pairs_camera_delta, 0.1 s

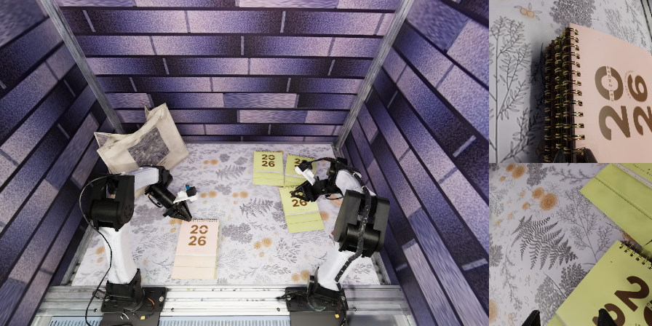R 212 117 897, -70 23 68, 60 -33 73, 42. L -228 221 894, 66 70 27, -2 38 -92, 15. Camera 882, 1 -64 -77

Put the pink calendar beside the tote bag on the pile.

R: rotation rx=+0.1 ry=+0.0 rz=+0.0 grip=+1 | L: position x=+0 y=-1 z=+0 grip=+15
